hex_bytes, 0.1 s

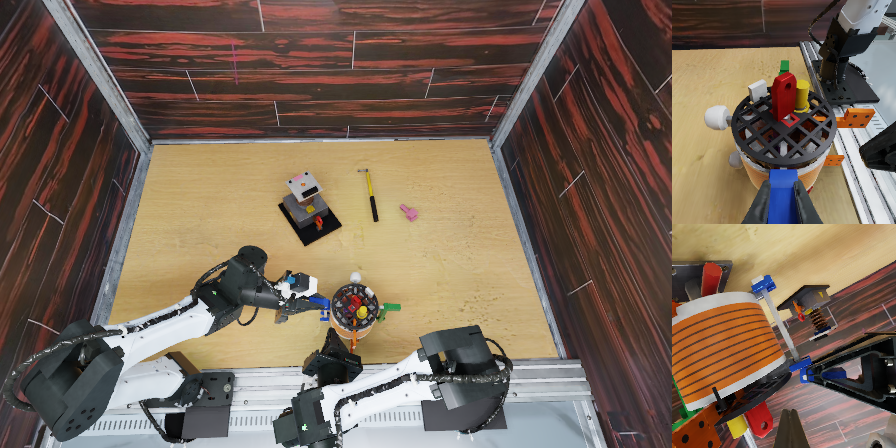R 2 783 190, -3 43 90, -88 -44 18, 0. L -24 788 258, 94 35 -3, -4 0 -100, 17. Camera 936, 1 86 50, 100 -1 0

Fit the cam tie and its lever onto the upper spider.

800800800800800800FFF7FA7FB800800800800FFF
